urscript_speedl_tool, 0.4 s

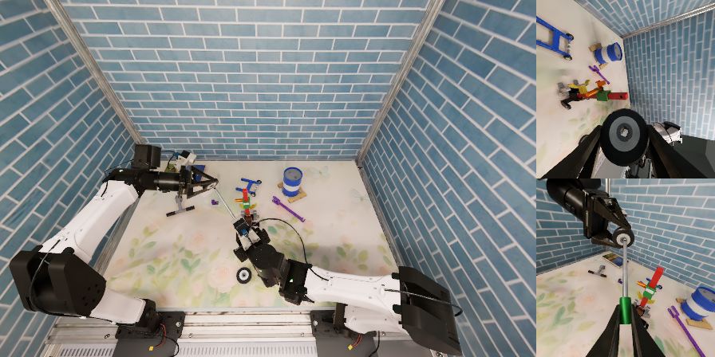R -82 568 282, -55 16 82, 81 -15 57, 15. L -191 519 407, 90 37 23, 41 -91 -11, 55. Camera 801, 1 77 64, 100 -1 0

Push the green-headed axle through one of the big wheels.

speedl(in_tool([-0.001, 0.001, -0.001, 0.00, 0.00, 0.00]), a=5) # right
rq_move(255) # right
speedl(in_tool([0.000, 0.002, 0.000, 0.00, 0.00, 0.00]), a=5) # left
rq_move(214) # left
